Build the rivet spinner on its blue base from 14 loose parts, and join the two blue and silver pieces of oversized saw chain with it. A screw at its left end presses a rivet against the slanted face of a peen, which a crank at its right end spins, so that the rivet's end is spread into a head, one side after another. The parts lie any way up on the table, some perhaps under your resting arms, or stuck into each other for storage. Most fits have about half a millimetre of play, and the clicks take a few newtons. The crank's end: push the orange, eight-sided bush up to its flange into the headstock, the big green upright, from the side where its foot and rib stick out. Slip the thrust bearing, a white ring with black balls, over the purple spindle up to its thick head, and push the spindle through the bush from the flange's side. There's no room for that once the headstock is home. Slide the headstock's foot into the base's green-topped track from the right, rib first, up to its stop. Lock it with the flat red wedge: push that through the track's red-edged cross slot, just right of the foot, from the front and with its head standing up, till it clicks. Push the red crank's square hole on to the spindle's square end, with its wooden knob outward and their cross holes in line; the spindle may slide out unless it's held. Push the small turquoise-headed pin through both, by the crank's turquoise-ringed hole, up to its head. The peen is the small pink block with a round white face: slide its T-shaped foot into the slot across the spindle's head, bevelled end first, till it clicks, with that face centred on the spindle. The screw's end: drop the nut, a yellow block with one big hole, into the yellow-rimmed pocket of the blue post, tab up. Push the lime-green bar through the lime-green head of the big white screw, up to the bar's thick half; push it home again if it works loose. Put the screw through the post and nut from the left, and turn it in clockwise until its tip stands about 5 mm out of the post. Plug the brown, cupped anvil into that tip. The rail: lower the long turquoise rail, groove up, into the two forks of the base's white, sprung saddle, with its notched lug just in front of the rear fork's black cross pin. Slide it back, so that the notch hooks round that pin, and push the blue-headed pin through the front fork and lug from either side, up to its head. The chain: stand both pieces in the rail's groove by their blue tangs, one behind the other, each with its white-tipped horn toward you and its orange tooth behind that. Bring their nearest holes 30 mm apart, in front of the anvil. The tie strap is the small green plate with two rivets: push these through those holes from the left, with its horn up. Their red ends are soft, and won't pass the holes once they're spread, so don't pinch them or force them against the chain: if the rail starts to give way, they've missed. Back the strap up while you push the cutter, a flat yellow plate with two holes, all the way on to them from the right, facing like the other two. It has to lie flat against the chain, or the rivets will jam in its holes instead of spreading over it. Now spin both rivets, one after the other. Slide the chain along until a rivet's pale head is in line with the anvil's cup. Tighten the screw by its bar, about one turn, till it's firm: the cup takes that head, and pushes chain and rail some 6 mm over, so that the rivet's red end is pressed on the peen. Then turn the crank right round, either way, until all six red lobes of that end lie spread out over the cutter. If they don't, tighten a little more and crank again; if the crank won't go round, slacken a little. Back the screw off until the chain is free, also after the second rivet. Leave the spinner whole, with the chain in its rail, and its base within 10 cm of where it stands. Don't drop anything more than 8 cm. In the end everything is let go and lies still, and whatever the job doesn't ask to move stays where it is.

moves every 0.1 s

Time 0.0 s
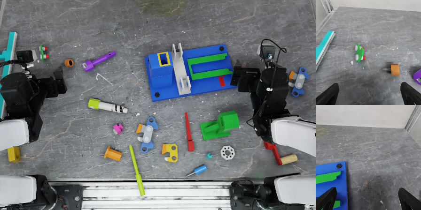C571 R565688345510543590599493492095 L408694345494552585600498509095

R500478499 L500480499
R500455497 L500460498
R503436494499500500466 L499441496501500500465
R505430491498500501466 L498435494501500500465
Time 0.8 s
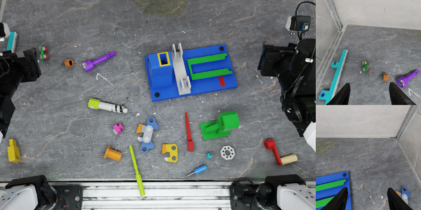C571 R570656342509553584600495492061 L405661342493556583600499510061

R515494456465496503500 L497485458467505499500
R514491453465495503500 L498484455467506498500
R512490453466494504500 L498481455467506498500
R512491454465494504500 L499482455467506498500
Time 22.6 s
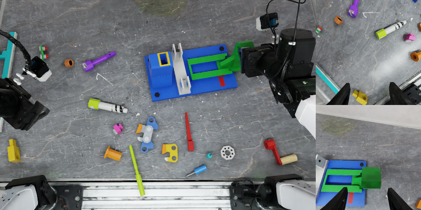C571 R556668346487565575598499519062 L421665305522594528575502434061

R506524489490502498500 L529521486501530498500
R505522490492501498500 L529520486501530498500
R505521491492501498500 L530520486501530498500
R505519492493501498500 L529520485501529498500
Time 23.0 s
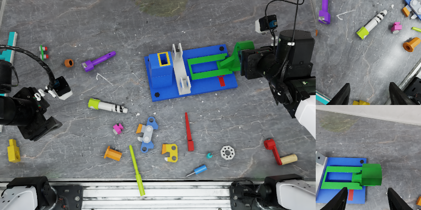C571 R557670344487567573598499519062 L428673300528594519554501416061

R504517494494501498500 L529520485501529497500
R503512496496501499500 L529520484501529497500
R502506498 L528520484501528497500
L528520484500528497500
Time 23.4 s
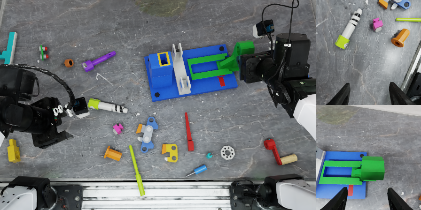C571 R557674342487571570598500519062 L435680295532594511528501404061

L528520484500528497500
R501498501 L529521483499528497500
R501498501 L529522482499528497500
R501498501 L521515487498520497500
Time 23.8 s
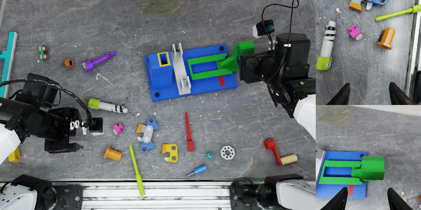C571 R557674342487571569598500519062 L443687290533594502501501400061

R501498501 L519513489499518497500
R501498501 L518512489498516497500
L518514486497517498500
L514511488497513498500
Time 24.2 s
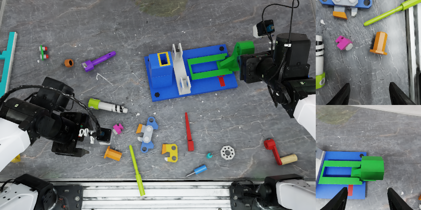C571 R557674342487571570598499518062 L447691288532595497486502401061

L512509490497511498500
L511507490497510498500
L511508489496510498500
L510508488496509498500
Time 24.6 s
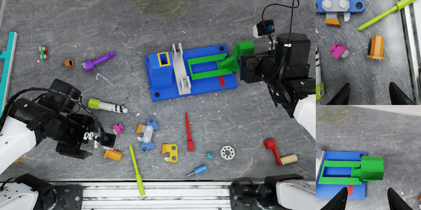C571 R557674342487571570598499518062 L449693287532595495477502403061

L510508488496509498500
L510508488496509498500
L510508488496509498500
L507506489496507498500
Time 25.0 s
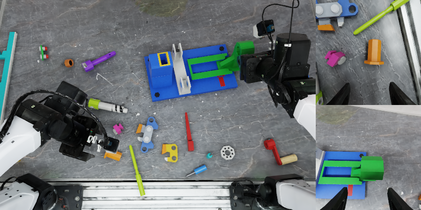C571 R557674342487571570598499518062 L451695286532595493470503405061

L505503490496505498500
L504502491496503498500
L504502491495502499500
L504502490495502499500
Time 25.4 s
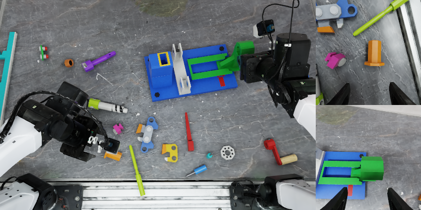C571 R557674343487571570598499518062 L451695286532595493469503405061

L504502490495502499500
L503501492496501499500
L501501494496501499500
L500501495
